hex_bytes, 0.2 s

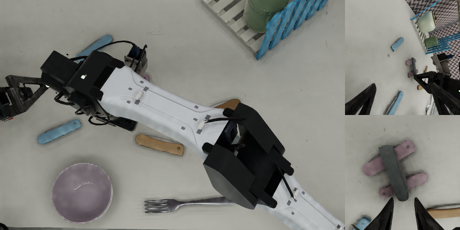R -106 826 292, 10 97 22, 93 -1 -38, 36. L -272 777 319, 71 45 54, 60 -79 -14, 94. Camera 853, -1 95 32, 100 1 0

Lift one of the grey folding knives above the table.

8007FA8058008008009D6800800800800800800000
